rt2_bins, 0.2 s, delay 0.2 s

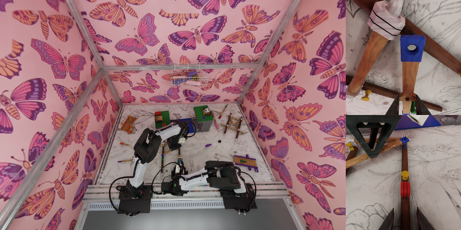R 150 35 23, 86 -4 -50, -5 -100 -1, 29. L 257 87 44, -14 22 -97, -85 -53 1, 20. Camera -121 73 886, 64 0 -77, -2 -100 -1

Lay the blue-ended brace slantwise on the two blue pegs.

0 128 128 128 128 128 128 169 126 128 126 131 124 126 255
